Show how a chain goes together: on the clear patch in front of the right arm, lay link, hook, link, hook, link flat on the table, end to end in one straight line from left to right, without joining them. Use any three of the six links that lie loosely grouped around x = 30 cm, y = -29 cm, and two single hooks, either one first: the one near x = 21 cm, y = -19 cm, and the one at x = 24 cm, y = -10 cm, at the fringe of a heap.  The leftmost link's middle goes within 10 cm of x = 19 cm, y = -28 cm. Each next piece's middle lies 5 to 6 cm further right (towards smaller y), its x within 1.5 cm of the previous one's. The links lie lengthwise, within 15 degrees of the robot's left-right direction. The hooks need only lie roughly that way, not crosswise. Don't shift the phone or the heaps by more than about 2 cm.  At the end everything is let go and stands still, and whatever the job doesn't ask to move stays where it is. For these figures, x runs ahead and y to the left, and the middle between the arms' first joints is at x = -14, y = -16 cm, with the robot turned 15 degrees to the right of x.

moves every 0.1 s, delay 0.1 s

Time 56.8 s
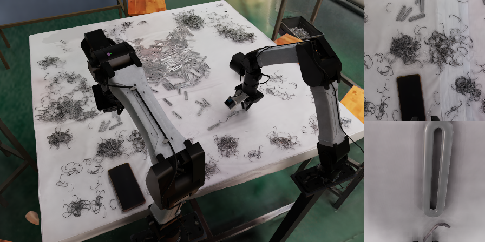C548 R567710459504600501445502584013 L459637389485588545594499533012

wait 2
R499480500
R499460500
R488455499501496500500
R478458496502492501500
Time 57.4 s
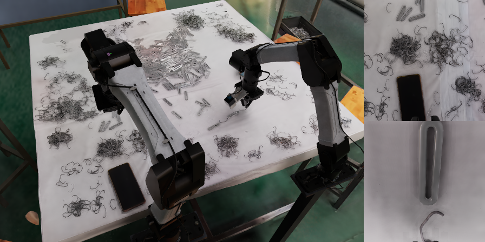C548 R565703461504600501445501584013 L459637389485588545594499533012

R469470491501490500520
R460481487501488500520
R456490487500487499511
R471501489499491498500
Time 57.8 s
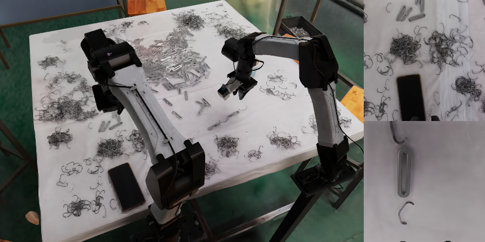C548 R555694461501600505438497578033 L459637389485588545594499533012

R473505491499492497500
R470504491499492497500
R459501493501490499500
R468502492501491499500
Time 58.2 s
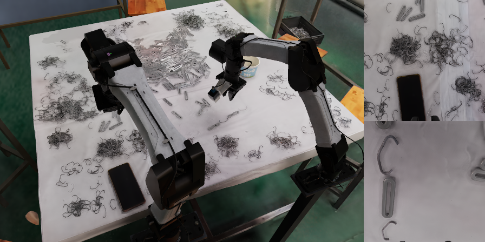C548 R544695460501600505431497573033 L459637389485588545594499533012

R471505490500491498500
R470508492500491497500
R464510495501490498500
R471510492501491498500
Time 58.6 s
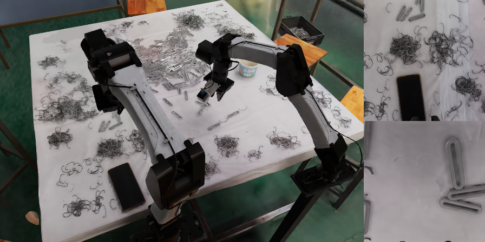C548 R532695460499600506425495566033 L459637389485588545594499533012

R476507490501491497500
R481502492502491498500
R480500496503491499500
R485502494502491498500
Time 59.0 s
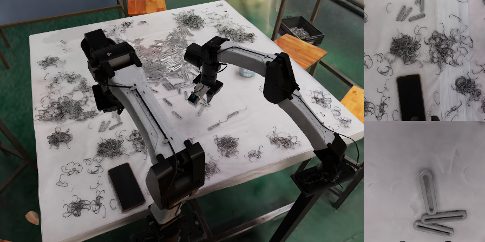C548 R522696458497600508419493558033 L459637389485588545594499533012

R491508495501493497500
R498512495501494496500
R501515496500495496500
R501515497501496496500
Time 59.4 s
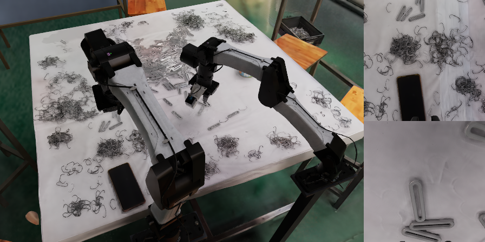C548 R520697457497600507416494554033 L459637389485588545594499533012

R498513499502496498500
R497514500502496498500
R496512500502496498500
R495507501503497499500
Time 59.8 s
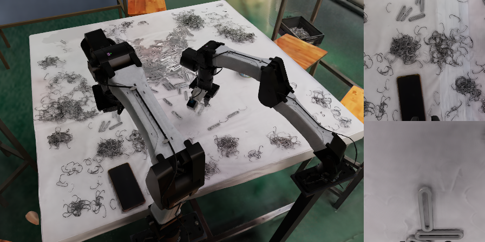C548 R521700457499600506414496551033 L459637389485588545594499533012

R495507501503498499500
R496505501503499499500
R496505500
R496505500
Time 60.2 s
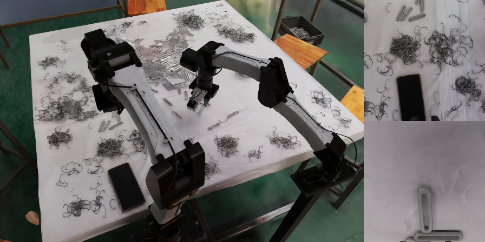C548 R521701457499600506414496550033 L459637389485588545594499533012

R496505500
R498505499
R500504500
R501502501
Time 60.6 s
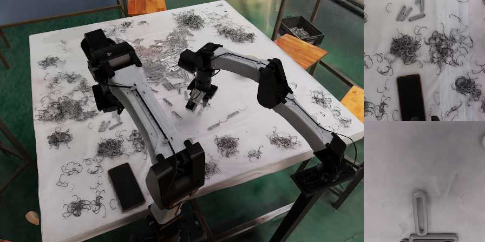C548 R519702457500600508413496549033 L459637389485588545594499533012

hold
hold
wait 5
R500506500500497501500
R500512500500495500500
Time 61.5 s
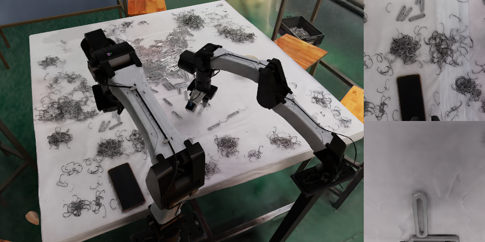C548 R519703457500600509413496549033 L459637389485588545594499533012

R500514500500495500500
R497506502501496502500
R497505502501497502500
R499505501
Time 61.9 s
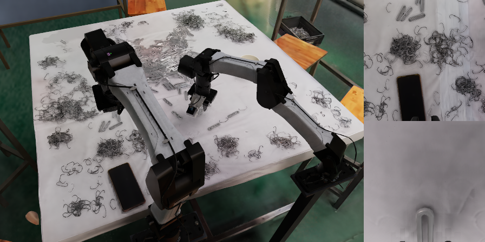C548 R520708456502600507412498547033 L459637389485588545594499533012

R500502501
R500502500500499500500
R499500501
R499501501
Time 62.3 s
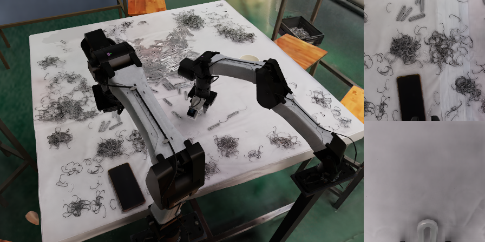C548 R520710456502600507411499546033 L459637389485588545594499533012

R500504500
R500504500
R501504500
R501504499
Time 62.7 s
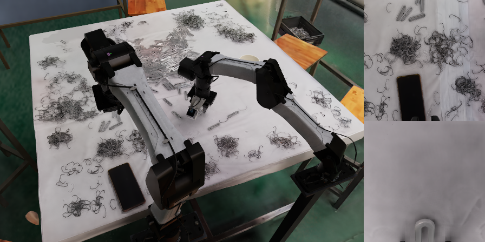C548 R520710457502600507411498546033 L459637389485588545594499533012

R501504499
R501504499
R501504499
R501504499
R501504499
R501504500499499500495
R501504499499499500495
R501504499499499500490
R501503499499499500490
R500503500499499500490
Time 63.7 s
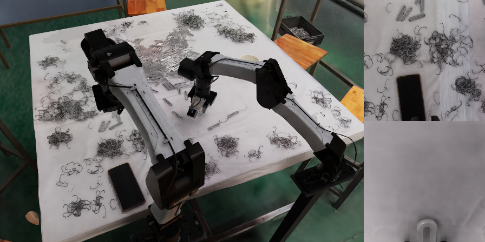C548 R521710456503600507411499545024 L459637389485588545594499533012

R499503500500499501490
R497503501500500501491
R498503501500500501495
R497503501
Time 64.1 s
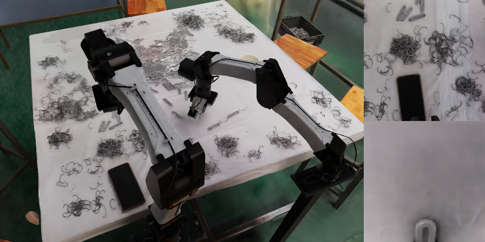C548 R521710456504600507411500545013 L459637389485588545594499533012

R496503501
R497503501
R494482504503500505495
R491460506506501509505
R502448508506505508500
R514437510505509507500
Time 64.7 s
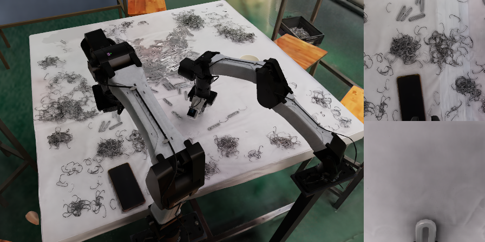C548 R520710457501600508411498545012 L459637389485588545594499533012

R530441510503512505500
R543452511502514503500
R550466510500514501500
R547474512501514501500
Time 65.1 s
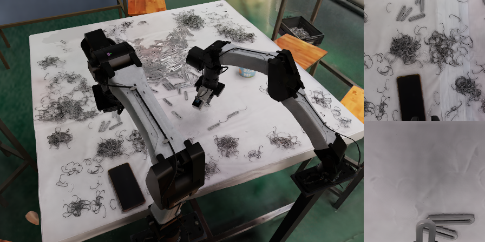C548 R528699459500599510416494553012 L459637389485588545594499533012

R543477512502513502500
R541476511503512503500
R541474512504512503500
R541473513504512504500
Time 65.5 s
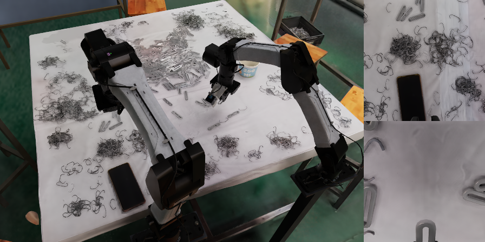C548 R543699462503600507423498564012 L459637389485588545594499533012

R541475513504512503500
R542481512504512503500
R542486511503512502500
R542489511503512502500
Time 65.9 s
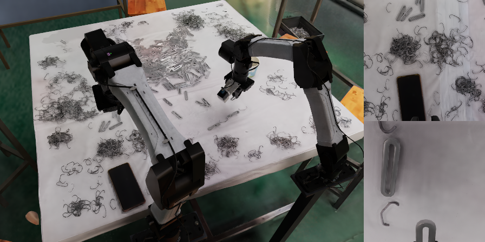C548 R557699466504600508431497573012 L459637389485588545594499533012

R528486509504508502500
R525492508504508502500
R523496508504508502500
R525499507504509502500
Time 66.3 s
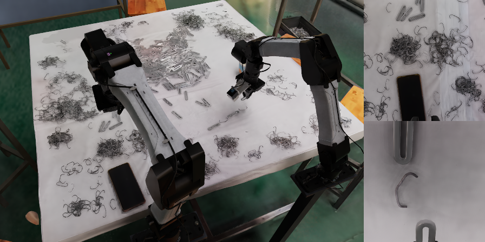C548 R569703468505600506439498579012 L459637389485588545594499533012

R523498508504509502500
R515490508505507502500
R506488506503504502500
R502490503502502501500
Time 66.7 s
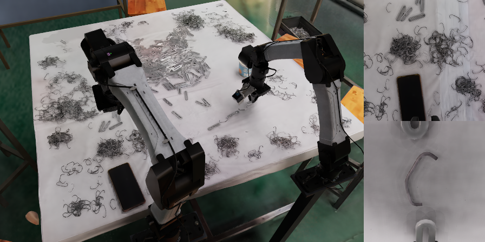C548 R575708469506600506445498583012 L459637389485588545594499533012

R502493500500501500500
R502495498
R502497497499501499500
R502497496
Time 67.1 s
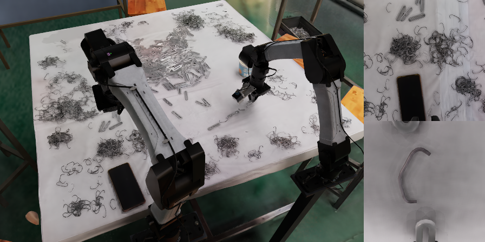C548 R575708470505600507445497583012 L459637389485588545594499533012

R503497496
R504497496
R504497496
R504497495
R504498495498501498500
R504499495497501498500
R504501494497501498500
R503502496497501498500
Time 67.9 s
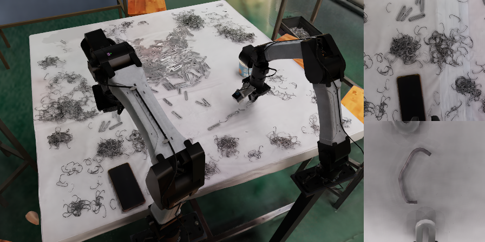C548 R575708470505600506445498584012 L459637389485588545594499533012

R502503497
R502503497
R502502498498500499500
R502501498
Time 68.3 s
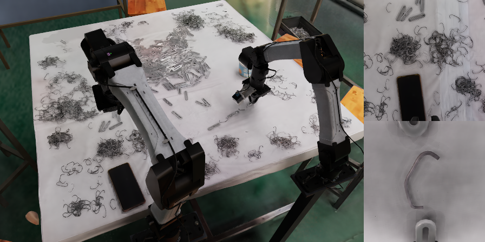C548 R576709469506600504446500584012 L459637389485588545594499533012

R502501498
R501500498
R501499498
R501499498
hold
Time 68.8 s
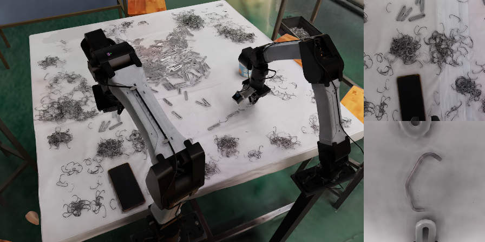C548 R576710469507600503446501584012 L459637389485588545594499533012

hold
hold
hold
hold
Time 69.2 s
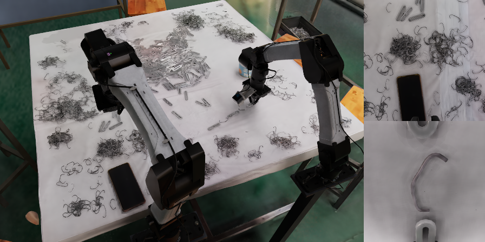C548 R576710468507600503446502584012 L459637389485588545594499533012

R499499502
R499499502
R499499502501500500514
R499499502501500500512
R499499502501500500508
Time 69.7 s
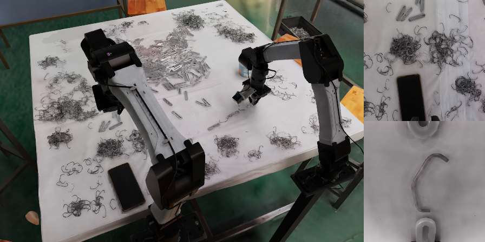C548 R576710468507600502446502584020 L459637389485588545594499533012

R499499502
hold
hold
R498480505505500502500
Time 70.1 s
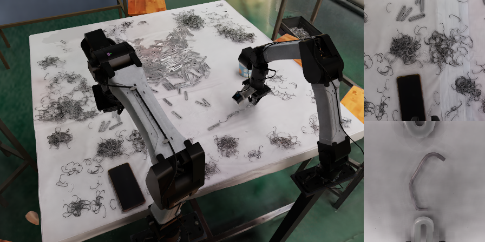C548 R576710468507600503446501584024 L459637389485588545594499533012

R496461509510500505500
R502454504509500504500
R509449497507500503500
R522445483503500501500
R533444471499500499500
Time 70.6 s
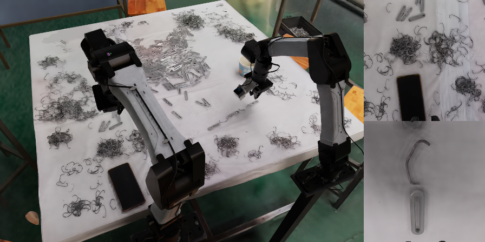C548 R576700469504600509446494584024 L459637389485588545594499533012

R541442463496500498500
R544442458495499497500
R541448457493498496500
R538453457493498496500
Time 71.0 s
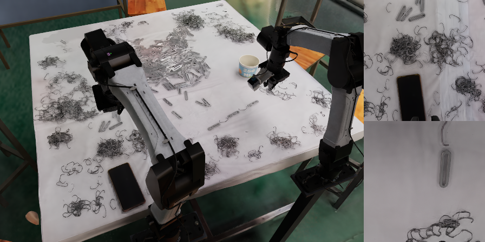C548 R588680460505600508447496585024 L459637389485588545594499533012

R526468469494498497500
R515480480497498498500
R507489489
R504493493
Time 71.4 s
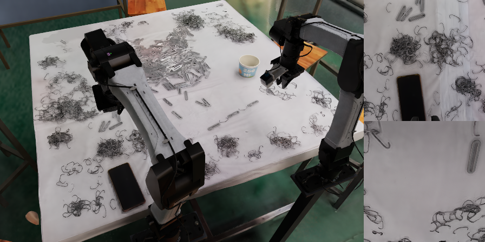C548 R594674454507600502447502585024 L459637389485588545594499533012

R503493495
R503493496
R502493497
R502495498
